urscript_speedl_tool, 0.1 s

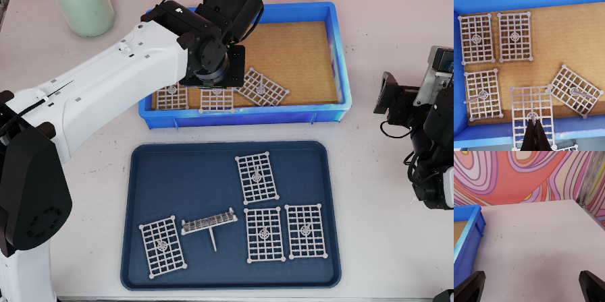R 319 622 416, 12 30 95, 99 2 -13, 96. L -38 596 420, 3 89 46, 100 1 -7, 3. Camera 725, -3 91 41, 100 3 0

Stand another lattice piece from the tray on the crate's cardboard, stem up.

speedl(in_tool([0.000, 0.000, 0.000, 0.00, 0.00, 0.00]), a=5) # right
rq_move(0) # right
speedl(in_tool([0.006, -0.014, 0.012, 0.04, 0.02, -0.02]), a=5) # left
rq_move(255) # left
